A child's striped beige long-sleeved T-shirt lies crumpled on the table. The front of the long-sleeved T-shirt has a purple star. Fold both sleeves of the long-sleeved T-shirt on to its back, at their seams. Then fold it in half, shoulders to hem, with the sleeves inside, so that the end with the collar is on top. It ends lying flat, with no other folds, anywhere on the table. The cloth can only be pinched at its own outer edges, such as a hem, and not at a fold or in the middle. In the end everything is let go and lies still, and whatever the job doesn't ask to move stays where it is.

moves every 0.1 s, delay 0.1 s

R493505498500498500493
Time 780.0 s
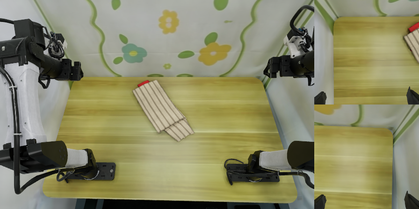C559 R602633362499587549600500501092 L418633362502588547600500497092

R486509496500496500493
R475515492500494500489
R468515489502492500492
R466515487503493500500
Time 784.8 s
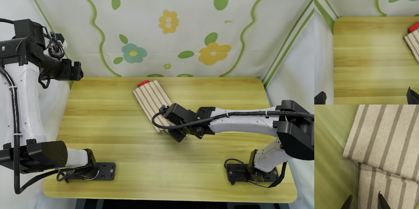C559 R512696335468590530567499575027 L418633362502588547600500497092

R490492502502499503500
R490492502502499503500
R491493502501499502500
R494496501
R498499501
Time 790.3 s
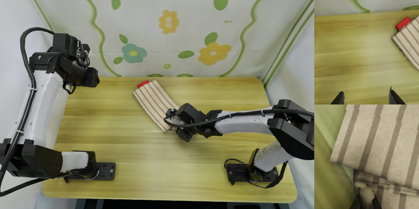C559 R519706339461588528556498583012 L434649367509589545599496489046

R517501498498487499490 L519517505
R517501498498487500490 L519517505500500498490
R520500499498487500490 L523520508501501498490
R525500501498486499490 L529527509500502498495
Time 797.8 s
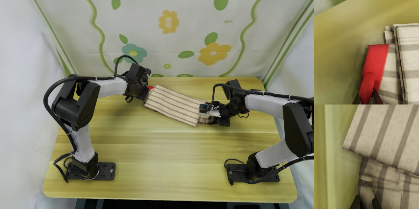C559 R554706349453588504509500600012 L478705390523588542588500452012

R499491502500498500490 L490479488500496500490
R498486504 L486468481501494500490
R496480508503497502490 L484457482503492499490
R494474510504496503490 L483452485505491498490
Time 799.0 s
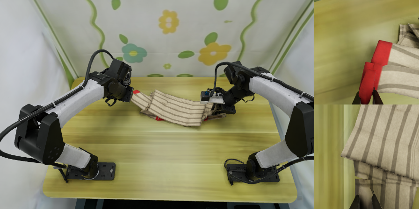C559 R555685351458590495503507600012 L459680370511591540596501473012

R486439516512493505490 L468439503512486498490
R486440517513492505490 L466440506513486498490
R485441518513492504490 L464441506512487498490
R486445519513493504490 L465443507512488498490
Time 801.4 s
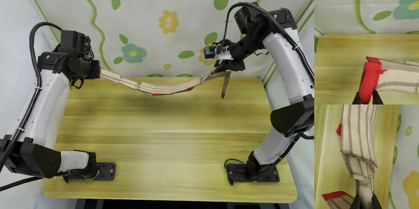C559 R550640372457589515491479597012 L434645376500581558600501499012

R496493498502498503490 L499493500
R496494498502498503490 L500494499
R497495499 L500496499
R498495499 L500497500
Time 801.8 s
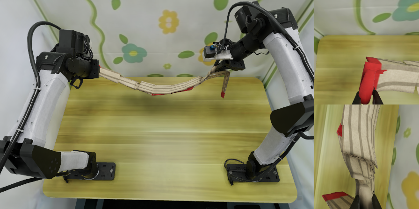C559 R550639372455588515490479597012 L434643376500580560600501499012

R499496499
R499496499
R500497499
R500497499
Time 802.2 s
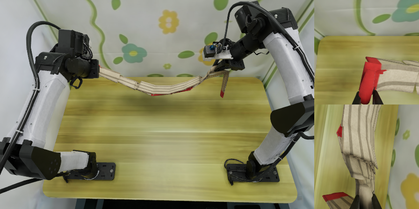C559 R549639372454588515490478597012 L434643376500580560600501499012

R501498498
hold
hold
hold
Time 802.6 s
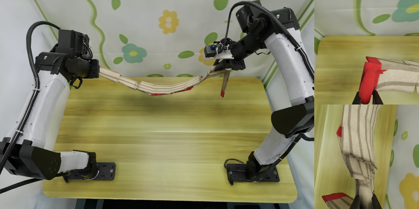C559 R549637372454587516490477597012 L434643376500580560600501499012

R500502500
R500502500
R500502500
R500502500
R500502500
R500502500
R501503500 L499501499499499500490
R502503499499501499490 L498502499497499500490
R505504497 L495503497494500500490
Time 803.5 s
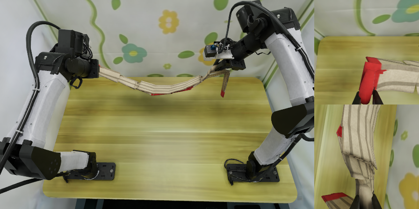C559 R549637371454587516490476597012 L434642376500580560600501499012

R508505495498501499490 L492507494491500500490
R510504493498502499490 L492510493489500500490
R512503493 L492510493488501500490
R514503492 L492509494489501500490
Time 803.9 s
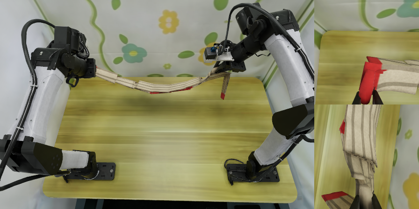C559 R550639370454588514490479597012 L431643374500584554600500500012

R515503493499502500490 L491509494489502500490
R513503494 L492509493489502500490
R512503495 L493508493489502500490
R511503495499501500490 L494508495491501501490
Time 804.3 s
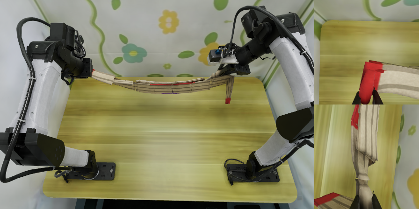C559 R554640367454588514491480598012 L428644372501589545600499500012

R511503496 L494508495492501501490
R511504496499502499490 L493508494491501501490
R512504496 L491508494491500501490
R511503497 L492507496492500501490
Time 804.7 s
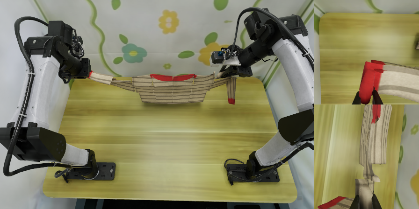C559 R555641366453587513492481598012 L427644371502592539600498499012

R512503498500503498490 L493507496493500502490
R511503500500503498490 L493507497495500503490
R511503501500503497490 L493507497496500503490
R510503502500502497490 L493507496496500503490
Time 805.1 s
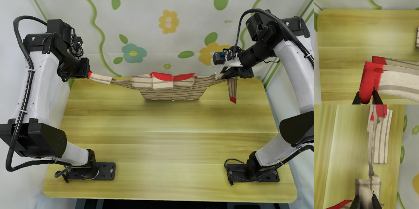C559 R555641365452587512492482598012 L426645371503593536600497498012

R510503502500502497490 L493507496496499503490
R510503502500502497490 L494507496496499503490
R510503502500502497490 L494507496496499503490
R509503501500502497490 L494506497496499503490
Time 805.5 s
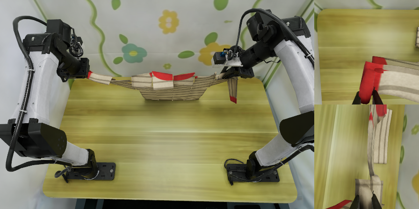C559 R556641365452587513492481598012 L426645370503593535600497498012

R507503501500502497490 L494506498497499503490
R506503500500502497490 L494504499498499503490
R505502500 L494502499499499503490
R505502501 L494502499499499503490
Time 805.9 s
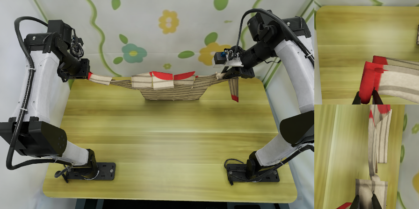C559 R556641365452587512493482598012 L426646370503594533600497498012

R505501501 L495502499499499503490
R504501501 L495502499
R504501501 L496502499
R504501501 L496502499
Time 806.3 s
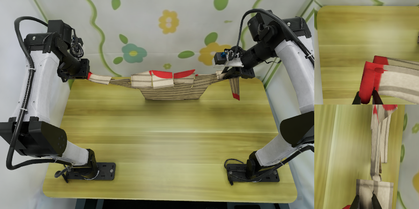C559 R557641365452587513493482598012 L426646370502594533600498498012

R504501501 L497502499
R504501501 L497502499
R504502501 L497502499
R504502502 L497502499
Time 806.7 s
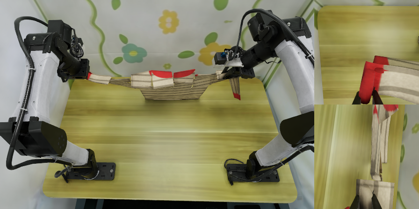C559 R557641365452587513493482598012 L426646370502594533600499498012

R504501502 L497502499
R504501502 L497502499
R504501502 L497501499
R504501502 L497502499
R504501502 L497501499
R504501502 L497501500
R504501502 L497501500
R504504498 L500503496499499500490
R504506495499502498490 L503505491500498498490
R504513486498502498490 L509512481499497494490
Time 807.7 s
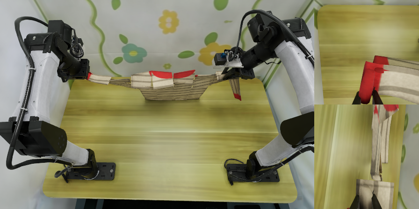C559 R557642364452587512493482598012 L426647369502595532600498498012

R504518480496503498490 L515514473501496490490
R503523474494504498490 L516515469503495487490
R501525472493504499490 L517517468503495483490
R499520478494503499490 L515513476502496484490
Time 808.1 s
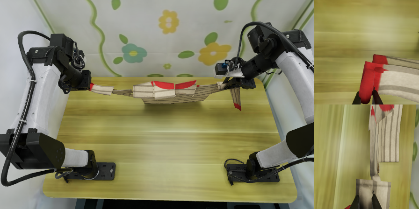C559 R558648356453588509494487599012 L427654360507595529600492502012

R497521478493503499490 L516515477502497482490
R496524476493502500490 L517519476502497481490
R496521478493502500490 L517515478502498482490
R496521477491502500490 L518515480502498480490
